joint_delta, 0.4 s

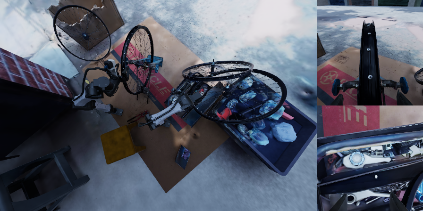R joints -48 81 88 -90 -22 -99, 211 -401 245, 37 16 -91, 77 -61 21, 51. L joints -67 90 117 -45 -60 -14, 273 -10 502, 98 -10 -15, -11 -99 -2, 65. Camera 2 -359 1003, 16 15 -98, 23 -97 -11

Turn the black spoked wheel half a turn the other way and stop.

R500500500500500500501 L484517569535476575505
